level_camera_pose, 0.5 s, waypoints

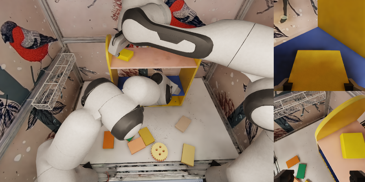R -71 352 552, -30 94 16, 49 0 87, 77. L 211 711 638, 41 76 50, 77 0 -64, 58. Camera 894, -1 77 64, 100 1 0
R482588388470594516549500587077 L553678409541576550577500436058

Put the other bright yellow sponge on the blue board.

R482588388470594516548500588078 L557681414541576550578500437054
